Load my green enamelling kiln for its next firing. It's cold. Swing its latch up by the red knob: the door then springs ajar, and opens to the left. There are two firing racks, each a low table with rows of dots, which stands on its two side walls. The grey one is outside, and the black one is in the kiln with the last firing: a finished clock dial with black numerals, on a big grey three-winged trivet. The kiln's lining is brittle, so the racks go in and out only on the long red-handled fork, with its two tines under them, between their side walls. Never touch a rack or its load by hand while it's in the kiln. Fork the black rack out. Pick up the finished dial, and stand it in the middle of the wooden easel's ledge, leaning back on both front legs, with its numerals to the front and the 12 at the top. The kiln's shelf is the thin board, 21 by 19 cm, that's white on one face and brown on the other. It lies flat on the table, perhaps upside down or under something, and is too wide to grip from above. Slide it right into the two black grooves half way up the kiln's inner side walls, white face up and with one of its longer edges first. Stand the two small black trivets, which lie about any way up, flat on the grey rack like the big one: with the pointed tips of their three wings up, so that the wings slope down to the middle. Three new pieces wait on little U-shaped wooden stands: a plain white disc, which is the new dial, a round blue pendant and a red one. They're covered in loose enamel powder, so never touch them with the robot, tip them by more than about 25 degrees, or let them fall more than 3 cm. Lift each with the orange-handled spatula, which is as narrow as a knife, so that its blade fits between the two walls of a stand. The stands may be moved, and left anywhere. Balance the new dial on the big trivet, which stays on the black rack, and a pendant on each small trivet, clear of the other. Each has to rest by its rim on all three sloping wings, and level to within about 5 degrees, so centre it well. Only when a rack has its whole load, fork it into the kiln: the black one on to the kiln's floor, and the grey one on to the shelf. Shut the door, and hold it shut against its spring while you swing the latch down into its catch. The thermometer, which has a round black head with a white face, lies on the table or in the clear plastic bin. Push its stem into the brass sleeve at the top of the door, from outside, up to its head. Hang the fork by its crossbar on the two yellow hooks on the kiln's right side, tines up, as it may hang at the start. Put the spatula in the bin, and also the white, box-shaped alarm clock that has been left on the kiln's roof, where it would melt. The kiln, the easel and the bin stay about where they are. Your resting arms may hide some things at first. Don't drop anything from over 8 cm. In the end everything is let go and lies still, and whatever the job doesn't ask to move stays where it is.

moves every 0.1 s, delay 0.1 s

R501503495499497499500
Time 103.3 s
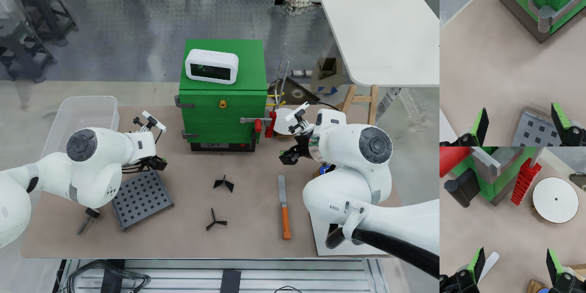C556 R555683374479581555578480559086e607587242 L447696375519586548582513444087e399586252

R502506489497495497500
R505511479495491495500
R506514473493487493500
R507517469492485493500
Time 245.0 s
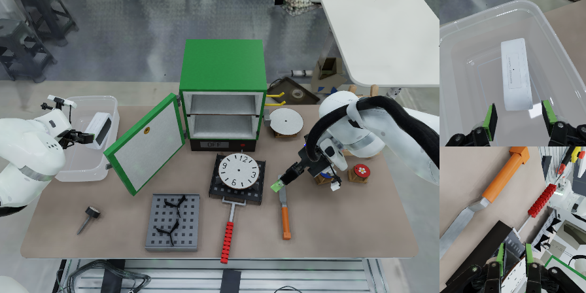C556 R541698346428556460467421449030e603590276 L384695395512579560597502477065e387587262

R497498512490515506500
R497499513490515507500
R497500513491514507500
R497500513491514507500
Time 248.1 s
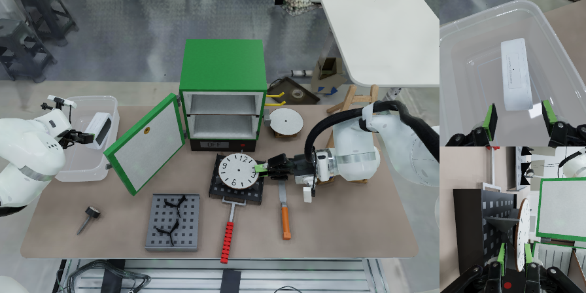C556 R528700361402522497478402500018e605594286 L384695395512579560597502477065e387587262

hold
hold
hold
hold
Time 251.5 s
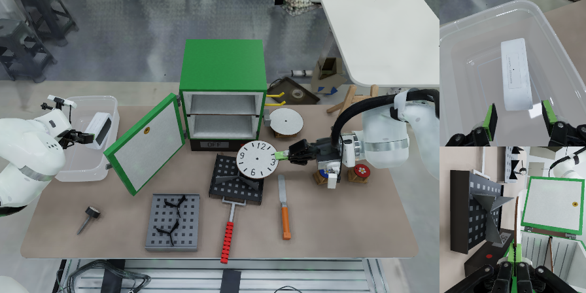C556 R545684366403522496478403490004e607590277 L384695395512579560597502477065e387587262

R533490508506497500496
R521494505504498501496
R520495506504498501496
R525494506506498500496
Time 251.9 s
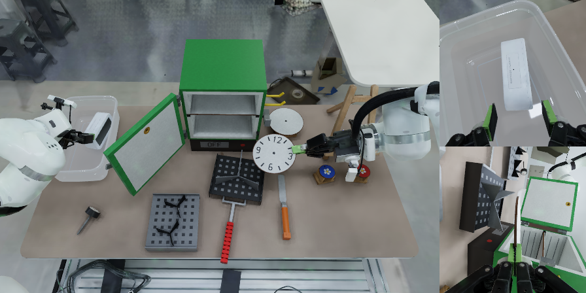C556 R555681368403522495479404482004e610591278 L384695395512579560597502477065e387587262

R536489510507498500496
R523492505504498500496
R518496505504497500496
R523496508507497500496
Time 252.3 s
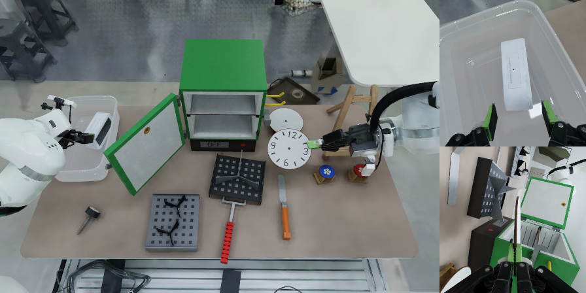C556 R566678371403523494479406475004e613591280 L384695395512579560597502477065e387587262

R536491511508497501496
R525494505504498501496
R519496506505497500496
R523495508508497499496
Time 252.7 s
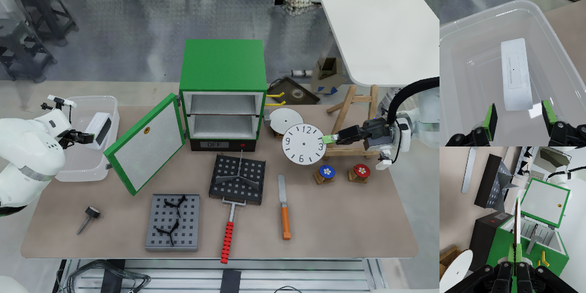C556 R577676374403524492480409465004e617594284 L384695395512579560597502477065e387587262

R536492511509497500496
R524495505505498501496
R519498506505497501496
R523497509509496500496
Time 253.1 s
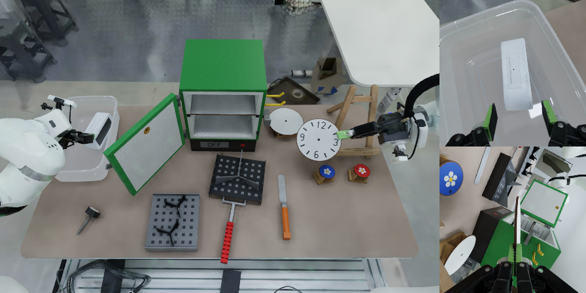C556 R588674377404525491482413455004e620596287 L384695395512579560597502477065e387587262

R536493512510496500496
R525495506506498501496
R520498506507497500496
R523499509510495500496
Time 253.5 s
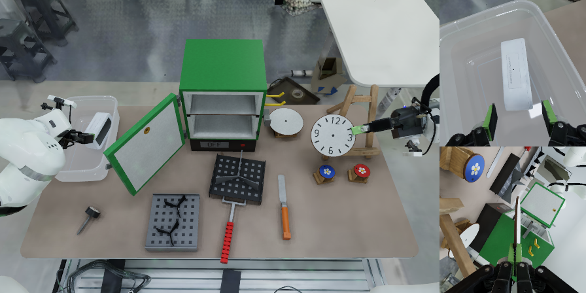C556 R600673380404526490484419444004e625600292 L384695395512579560597502477065e387587262

R535497512511495500496
R537500511513495501496
R533502511514494500496
R523500509511495500496
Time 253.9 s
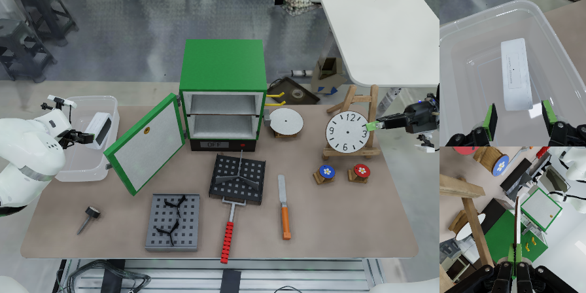C556 R614673384405529488488431429004e630605297 L384695395512579560597502477065e387587262

R520503509511495501496
R517506507512496501496
R517506507510496500496
R510502504506497500496
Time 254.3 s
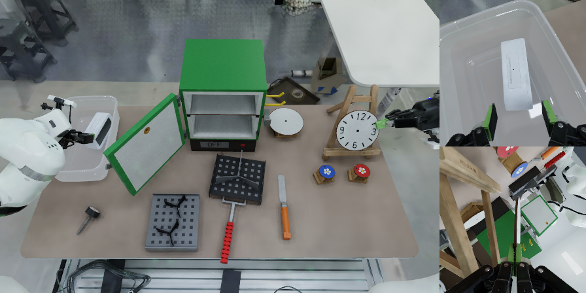C556 R622675388406530487493442419004e634610301 L384695395512579560597502477065e387587262

R505503503506497500496
R504506504507497501496
R505508504507498501496
R505506504506498501496
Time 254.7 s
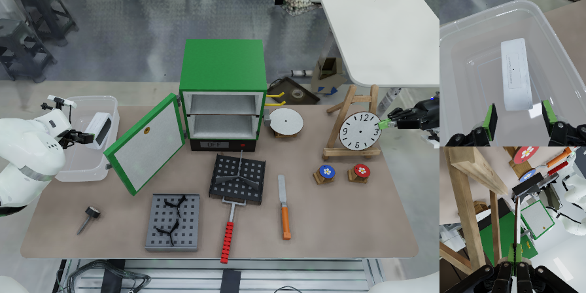C556 R624678389406531486496449414004e636612303 L384695395512579560597502477065e387587262

R504503502506498500496
R503503503506498500496
R503505503506498500496
R502505503504499500496
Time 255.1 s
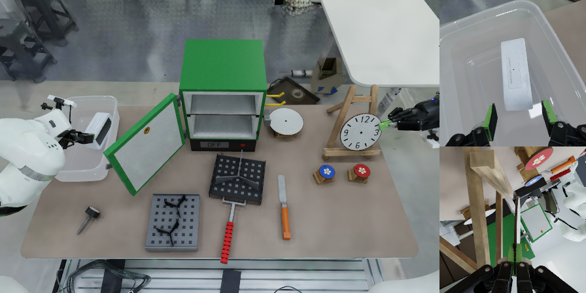C556 R626680390407533485499456410004e637614304 L384695395512579560597502477065e387587262

R501501502
R500499501
hold
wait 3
R499501506502500501496
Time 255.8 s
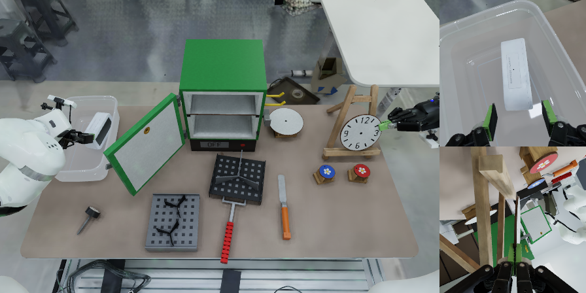C556 R626680390407533486499457410004e638615305 L384695395512579560597502477065e387587262

R498503510
R498503511
R499504507
R499504504501500501496
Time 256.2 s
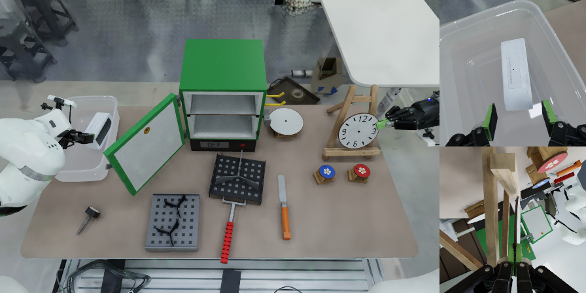C556 R626682393407533486499459409004e638617306 L384695395512579560597502477065e387587262

R499505503
R499506502
R500506500
R500504499
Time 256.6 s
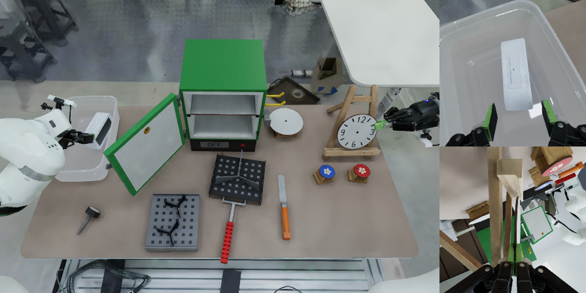C556 R625684393406532486500460409004e639618307 L384695395512579560597502477065e387587262

R500503499
hold
hold
hold
R500500500500500500514
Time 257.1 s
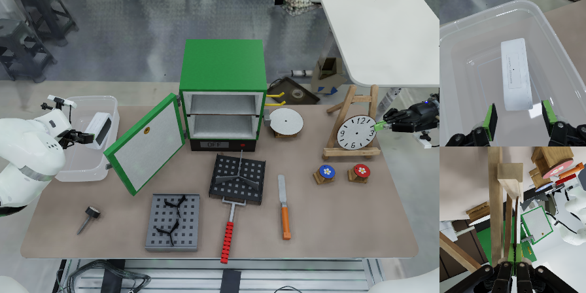C556 R626685393406532486500460409004e639618307 L384695395512579560597502477065e387587262

R500500500500500500508
R499500500500500500507
hold
hold
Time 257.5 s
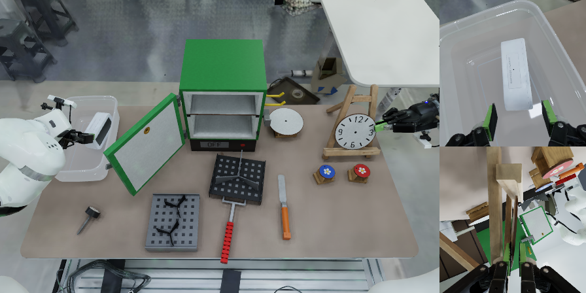C556 R625685393406532486500460409011e639618307 L384695395512579560597502477065e387587262

hold
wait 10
R507491504
R513483508
R518478510499500500500
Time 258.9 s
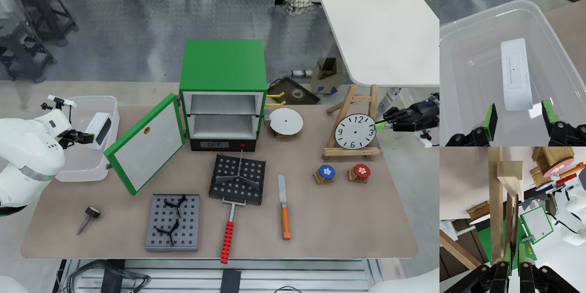C556 R627682395406533487499460408011e639619307 L384695395512579560597502477065e387587262

R517481509
R509491506
R503497502
hold
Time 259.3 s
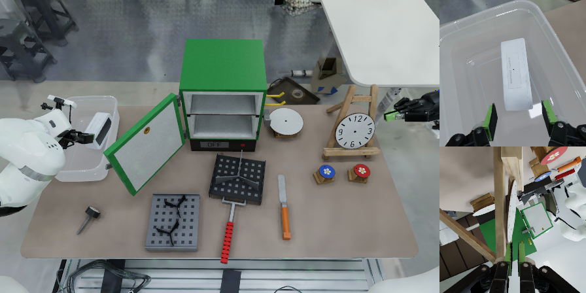C556 R632677397406532486499459409011e642622308 L384695395512579560597502477065e387587262

hold
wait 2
R501499490501498500500
R501499480503496499500
R499498468505494497500
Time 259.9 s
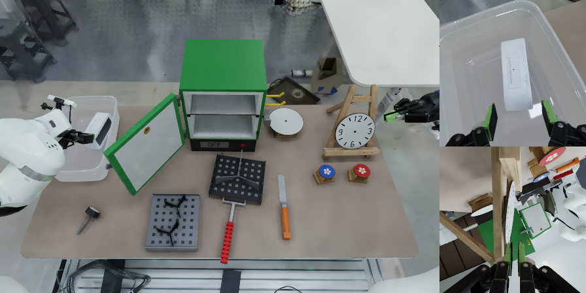C556 R632677393407533484502461408011e641620307 L384695395512579560597502477065e387587262

R497498464506493496500
R496499465506492496500
R488502470508490496524
R480503473510487495524
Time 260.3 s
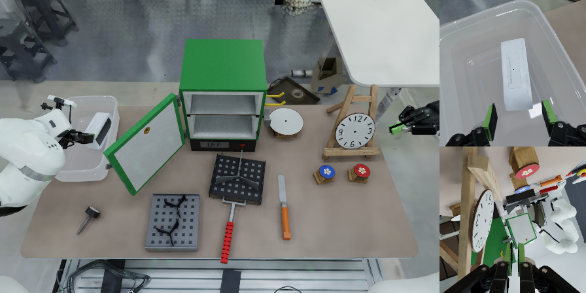C556 R630675380411539477512470405014e636611301 L384695395512579560597502477065e387587262

R484502484506491496521
R482502487506491495513
R480504485509489496500
R470505480511485493500
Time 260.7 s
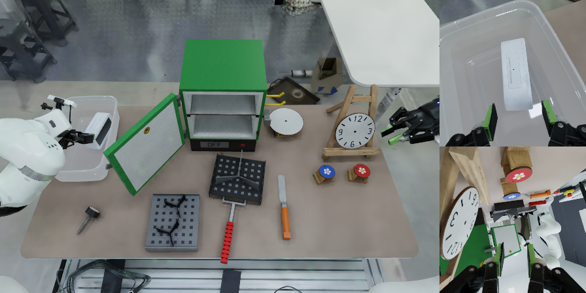C556 R622676373418548468526480405036e629604296 L384695395512579560597502477065e387587262

R468503481511486493500
R473506481511486494500
R474510481511486495500
R472510481511486494500
